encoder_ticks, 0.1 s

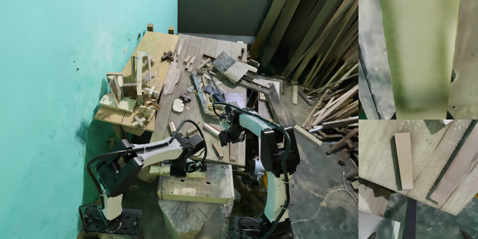R joints 16 125 89 -53 -1 -7, 394 -181 137, 2 3 -100, 39 -92 -2, 64. L joints -49 107 72 -57 0 42, 214 59 174, -2 4 -100, -100 1 2, 33. Camera -125 42 1076, 56 3 -83, 7 -100 1
2230,3473,3062,1449,2037,1971,64,1490,3266,2862,1397,2048,2523,33

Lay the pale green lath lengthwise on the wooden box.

2241,3520,3109,1450,2020,1961,63,1478,3231,2819,1427,2053,2511,17
